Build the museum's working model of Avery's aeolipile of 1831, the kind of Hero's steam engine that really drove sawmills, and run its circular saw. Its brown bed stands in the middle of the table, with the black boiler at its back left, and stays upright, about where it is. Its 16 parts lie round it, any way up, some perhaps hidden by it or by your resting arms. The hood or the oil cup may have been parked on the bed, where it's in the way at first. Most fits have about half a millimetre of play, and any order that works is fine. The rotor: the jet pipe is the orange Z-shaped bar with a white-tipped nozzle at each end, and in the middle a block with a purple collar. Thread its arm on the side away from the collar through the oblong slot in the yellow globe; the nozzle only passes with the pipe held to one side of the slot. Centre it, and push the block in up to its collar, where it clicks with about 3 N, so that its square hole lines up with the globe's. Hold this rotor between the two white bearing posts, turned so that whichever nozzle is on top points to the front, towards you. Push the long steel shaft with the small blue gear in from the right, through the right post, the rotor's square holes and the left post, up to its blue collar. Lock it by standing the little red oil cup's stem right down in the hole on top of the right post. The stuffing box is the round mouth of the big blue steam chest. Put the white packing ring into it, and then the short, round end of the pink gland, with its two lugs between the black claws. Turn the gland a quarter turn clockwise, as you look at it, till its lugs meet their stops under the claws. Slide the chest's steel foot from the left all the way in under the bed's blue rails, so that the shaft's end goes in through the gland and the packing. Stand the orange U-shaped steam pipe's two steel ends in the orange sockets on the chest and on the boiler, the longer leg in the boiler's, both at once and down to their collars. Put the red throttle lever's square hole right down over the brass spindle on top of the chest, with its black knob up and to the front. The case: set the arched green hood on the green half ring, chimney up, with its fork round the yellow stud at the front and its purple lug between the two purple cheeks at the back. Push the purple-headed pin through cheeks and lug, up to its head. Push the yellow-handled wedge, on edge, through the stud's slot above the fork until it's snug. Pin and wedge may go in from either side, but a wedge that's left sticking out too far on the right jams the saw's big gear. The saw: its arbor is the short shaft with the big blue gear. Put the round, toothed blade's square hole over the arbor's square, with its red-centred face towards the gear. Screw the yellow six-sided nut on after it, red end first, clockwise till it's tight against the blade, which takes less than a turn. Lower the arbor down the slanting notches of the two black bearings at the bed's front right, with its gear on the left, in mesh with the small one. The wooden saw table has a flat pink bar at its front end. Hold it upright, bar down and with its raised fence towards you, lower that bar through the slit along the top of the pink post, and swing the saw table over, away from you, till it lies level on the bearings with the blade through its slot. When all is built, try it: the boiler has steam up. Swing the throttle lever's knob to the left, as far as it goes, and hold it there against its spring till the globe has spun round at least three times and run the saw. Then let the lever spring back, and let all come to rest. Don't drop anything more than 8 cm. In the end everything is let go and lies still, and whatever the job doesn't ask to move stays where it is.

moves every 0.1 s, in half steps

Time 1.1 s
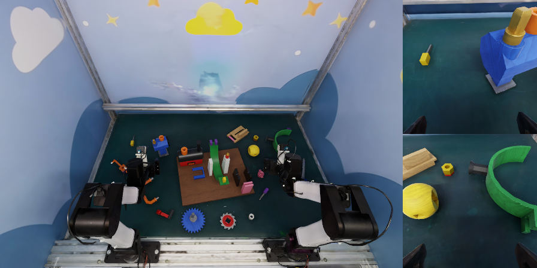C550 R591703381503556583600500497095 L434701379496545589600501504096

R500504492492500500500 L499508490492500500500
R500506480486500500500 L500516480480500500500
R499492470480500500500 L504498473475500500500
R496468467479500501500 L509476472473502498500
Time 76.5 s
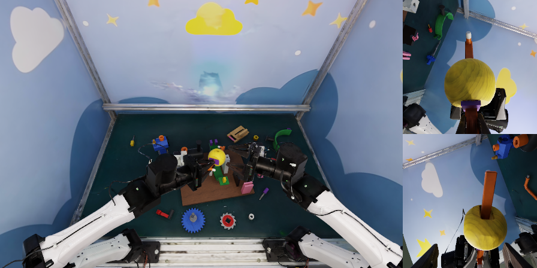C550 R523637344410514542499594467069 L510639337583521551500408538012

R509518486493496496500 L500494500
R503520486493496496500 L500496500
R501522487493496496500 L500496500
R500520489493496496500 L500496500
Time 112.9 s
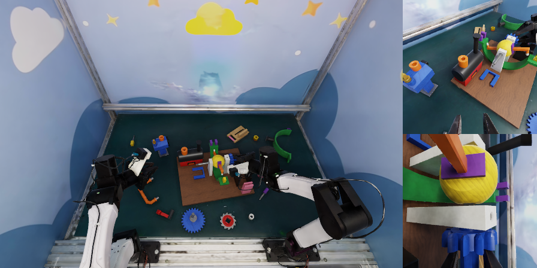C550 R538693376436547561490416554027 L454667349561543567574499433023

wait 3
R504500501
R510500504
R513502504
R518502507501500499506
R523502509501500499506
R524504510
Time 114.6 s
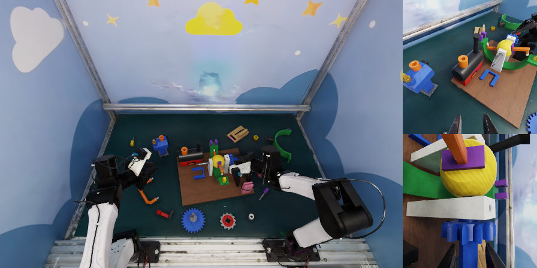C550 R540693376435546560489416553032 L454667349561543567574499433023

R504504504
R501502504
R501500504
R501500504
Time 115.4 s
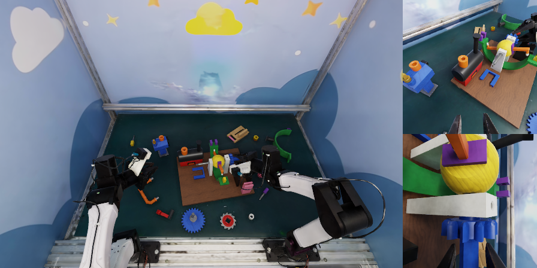C550 R540693376436547560488416553032 L454667349561543567574499433023

hold
R506504492496500501500
R511506483493498501500
R526506466489498500500
R537504452483498500500
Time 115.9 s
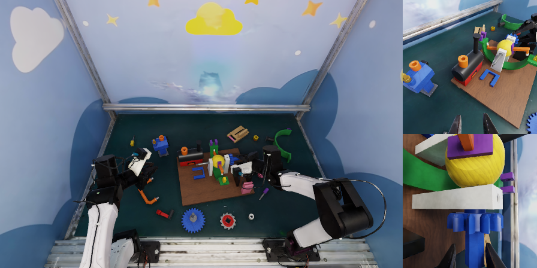C550 R543694376437550560488418556032 L454667349561543567574499433023

R551494444476502498500
R560494441466504497500
R571494452451512495500
R578488468442516495500
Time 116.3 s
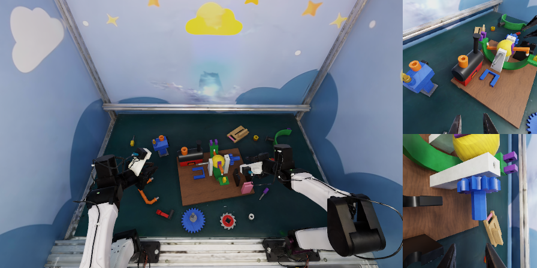C550 R554691372443559557492427568032 L454667349561543567574499433023

R589484485431522498508
R599492489422526501508
R609516491411532506507
R615534485402534512500
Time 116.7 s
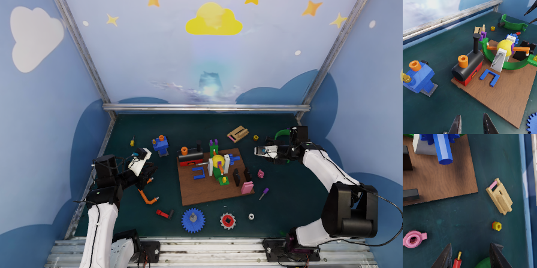C550 R573685380454575547506450586041 L454667349561543567574499433023

R620540482404536516500
R623538485411538521500
R612546497432534519500
R596552509449530517500
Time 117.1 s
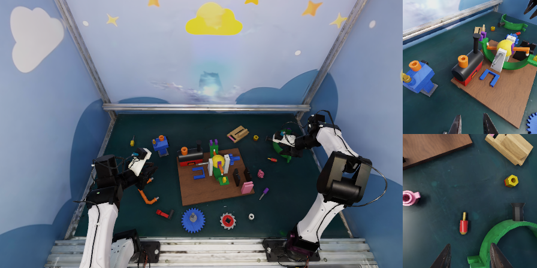C550 R598691388457586529529482594041 L454667349561543567574499433023

R551558498462520515500
R520558489469514514500
R486548477476506513500
R473536479483502508500
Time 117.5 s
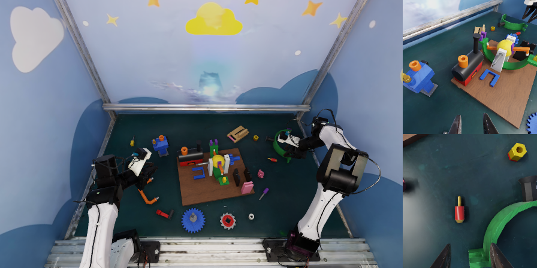C550 R604699389456587523536494593041 L454667349561543567574499433023

R476522481487500507500
R476518481490500507500
R482516481490500507500
R483514480490502507500
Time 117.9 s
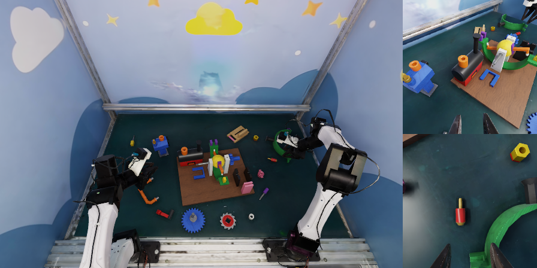C550 R603700389456587522536495593041 L454667349561543567574499433023

R483514480490502507500
R483514480490502507500
R485510484491500506500
R489502491494500506500
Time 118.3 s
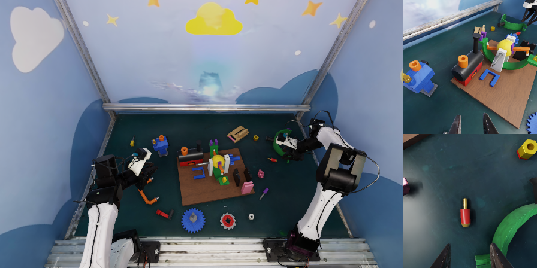C550 R602702388455587520536498593041 L454667349561543567574499433023

R492500494496500504500
R494500494
R494500497
R496500499
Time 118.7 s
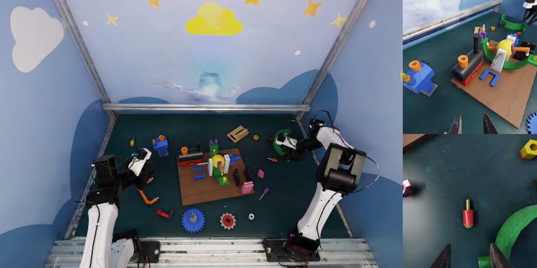C550 R601702387454587518536500593041 L454667349561543567574499433023

hold
hold
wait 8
R500504508504500499500
R500510514506500497500
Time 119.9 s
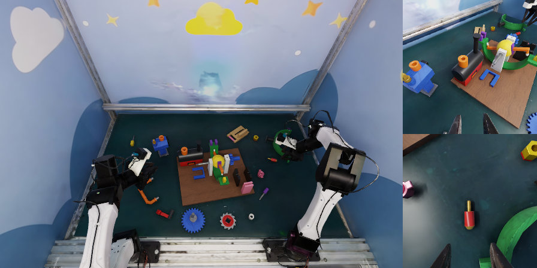C550 R601702387453586518536500593041 L454667349561543567574499433023

R496526518507498496500
R491540520509498497500
R486552511504498499500
R483556503
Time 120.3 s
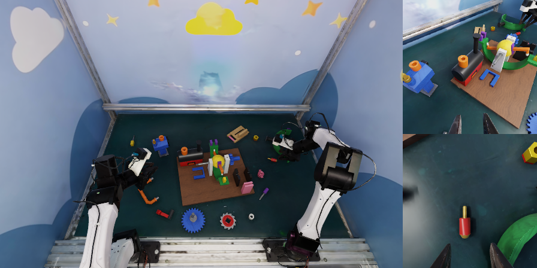C550 R599706389453586519535498594041 L454667349561543567574499433023

R484548501499500499500
R490536501
R494528503500500500500
R496528499
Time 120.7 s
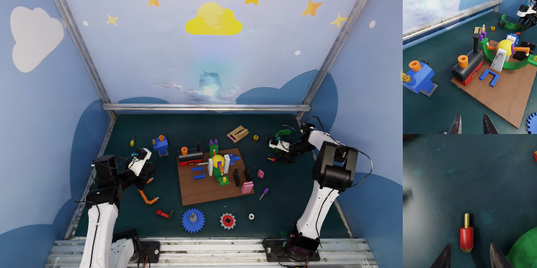C550 R597711390453586518534498594041 L454667349561543567574499433023

R494528497
R492528494497500500500
R493524496
R494524497
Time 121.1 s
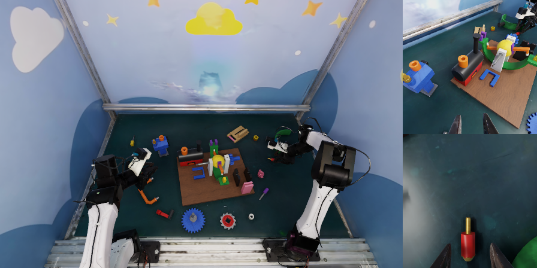C550 R595713389453586517533499594041 L454667349561543567574499433023

R494522497
R496520496
R497516494
R500514494
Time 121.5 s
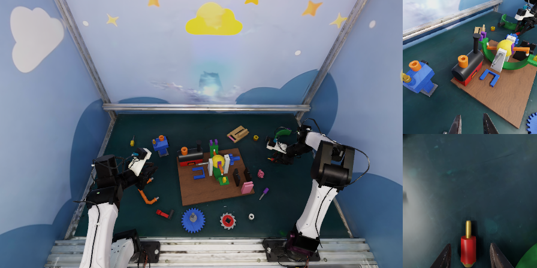C550 R595714390453586517533499594041 L454667349561543567574499433023

R500512494
R501512496
R501512496
R501510496
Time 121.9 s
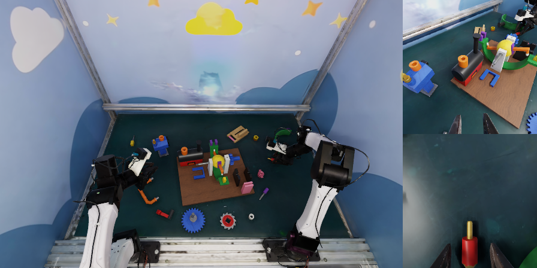C550 R595715389453586517534500594041 L454667349561543567574499433023

R501506499
R501504499
hold
hold
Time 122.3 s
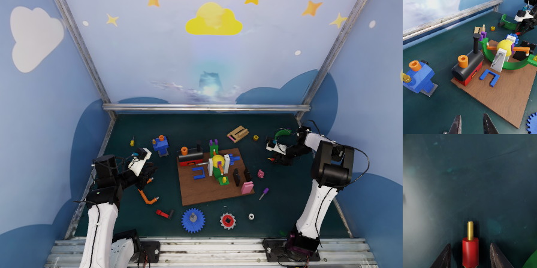C550 R595716389453586517534499594041 L454667349561543567574499433023

hold
hold
R501500499499500499465
R501500499499500499465
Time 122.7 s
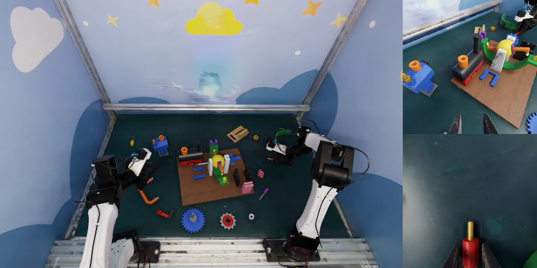C550 R595716389453586517534499594020 L454667349561543567574499433023

R501500499499500499483
R501500499499500499492
R501500499499500499492
R501500499500500500492
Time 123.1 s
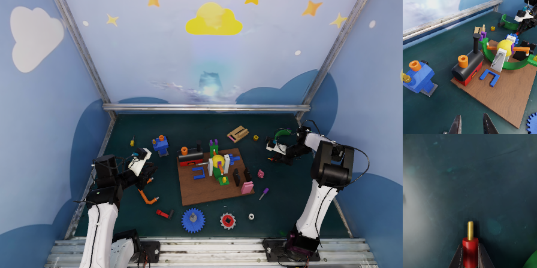C550 R595716389453586517534499594015 L454667349561543567574499433023

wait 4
R500492494497500500490 L510502507499504504500
R499484487493500501490 L518502516497508508500
R492464486487506504490 L544504527491520514500
R486444486484514507490 L561500539489530520500
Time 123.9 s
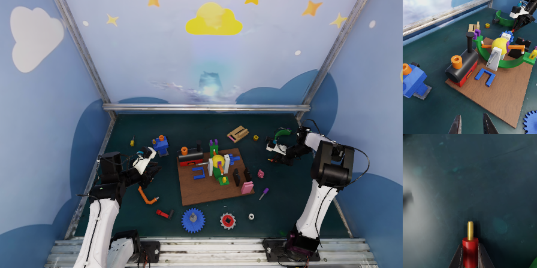C550 R594715387452587514535504594015 L460667351565547560569498427023

R473424496480528514490 L587500546486544525500
R458410503476540518490 L604504546484552530500
R438400508467556527490 L617508545486558531500
R422396512462566532490 L617508542486560531500
